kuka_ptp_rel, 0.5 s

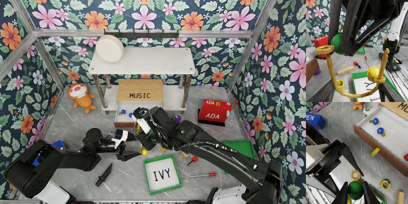R joints 53 77 74 -44 0 8, 229 -6 246, 41 54 -74, 73 -68 -9, 25. L joints -30 91 23 68 59 0, 215 11 183, 0 -100 -1, -100 0 0, 68. Camera -130 -44 883, 64 -1 -76, 0 -100 1

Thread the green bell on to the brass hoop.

R: PTP_REL {A1 -1.46, A2 -0.86, A3 -2.29, A4 2.00, A5 -1.16, A6 1.23}
R: GRIP(14.5)
L: GRIP(57.4)
